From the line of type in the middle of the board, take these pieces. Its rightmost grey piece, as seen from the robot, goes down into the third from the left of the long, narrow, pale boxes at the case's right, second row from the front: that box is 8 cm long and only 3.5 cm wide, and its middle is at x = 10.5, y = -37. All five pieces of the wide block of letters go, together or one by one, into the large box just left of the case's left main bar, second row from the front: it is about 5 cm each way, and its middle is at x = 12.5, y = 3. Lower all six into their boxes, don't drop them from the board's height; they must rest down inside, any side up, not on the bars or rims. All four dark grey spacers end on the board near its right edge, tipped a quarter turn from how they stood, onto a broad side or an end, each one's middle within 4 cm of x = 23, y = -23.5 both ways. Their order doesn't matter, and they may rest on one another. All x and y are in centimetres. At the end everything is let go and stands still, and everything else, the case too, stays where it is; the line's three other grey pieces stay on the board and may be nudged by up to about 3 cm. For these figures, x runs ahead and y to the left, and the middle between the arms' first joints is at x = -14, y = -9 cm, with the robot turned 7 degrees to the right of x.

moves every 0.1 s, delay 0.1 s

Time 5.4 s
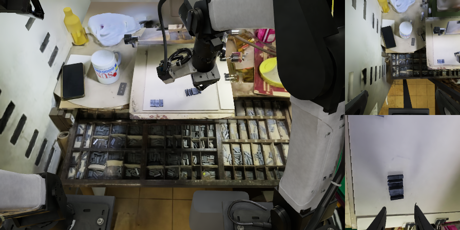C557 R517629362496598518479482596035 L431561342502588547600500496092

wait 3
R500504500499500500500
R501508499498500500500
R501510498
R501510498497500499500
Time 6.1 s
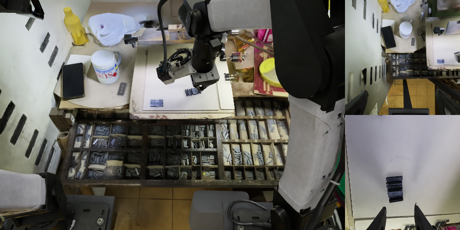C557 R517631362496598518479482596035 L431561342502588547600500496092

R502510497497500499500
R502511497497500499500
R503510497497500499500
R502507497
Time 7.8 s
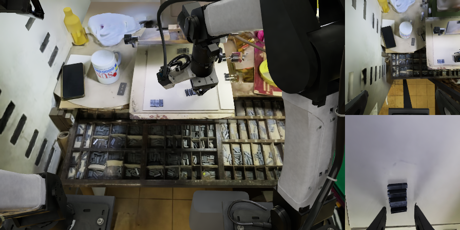C557 R517635362498599514479486597034 L431561342502588547600500496092

R500501499499500500492
R500499500500500500492
R499499500500500500492
R499499500500500500492
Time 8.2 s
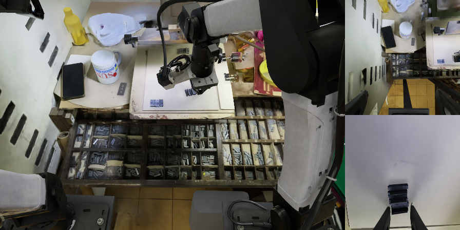C557 R517635362498599514478486597023 L431561342502588547600500496092

R500499500500500500492
R500499501500500500492
R500499500500500500495
R499499501500500500495
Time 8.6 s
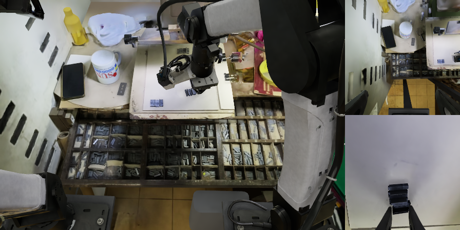C557 R517635361498599514478486597021 L431561342502588547600500496092

R500499501501500500506
R500500501
hold
hold
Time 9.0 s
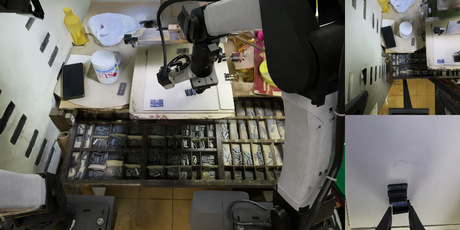C557 R517635362498599514478486597021 L431561342502588547600500496092

R509500502
R518500506
R514485509504500501500
R507469510508500503500
R498456510512499505500
R496446510514499506500
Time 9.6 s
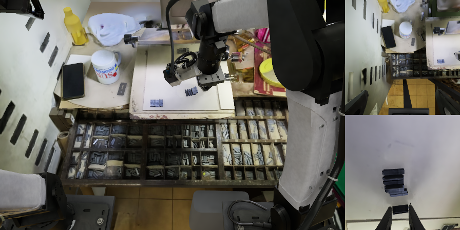C557 R521633364498599516479484597021 L431561342502588547600500496092

R499458508511504511500
R503475505507508517500
R506489502503511521500
R508496496500513522500
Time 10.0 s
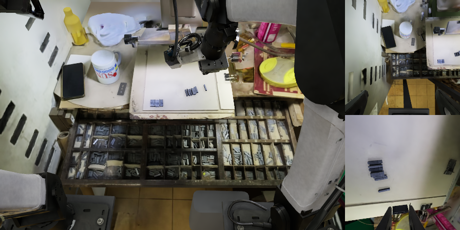C557 R522622368488595529485470594021 L431561342502588547600500496092

R505496494499513524500
R503494494500513525500
R503495495500513526500
R502496494499513526500
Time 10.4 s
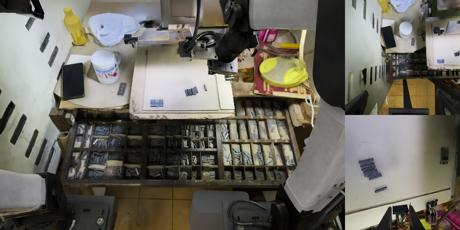C557 R526623370473590534506466594021 L431561342502588547600500496092

R502498493498513526500
R501498493498513526500
R501497494498513526500
R501497493498513526500
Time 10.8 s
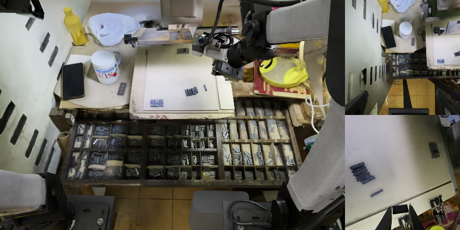C557 R528625371458581541527468591021 L431561342502588547600500496092

R500503490498509520500
R499508488497505513500
R498509488497501508500
R500510490498501505500
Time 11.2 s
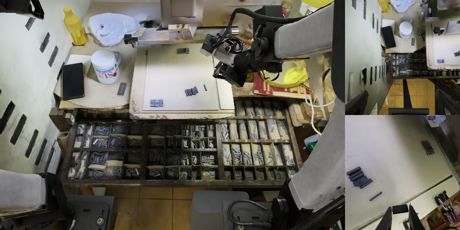C557 R530627370450573546539472588021 L431561342502588547600500496092

R501511490498501504500
R501514489497501504500
R501515490496500503500
R501515490496500503500
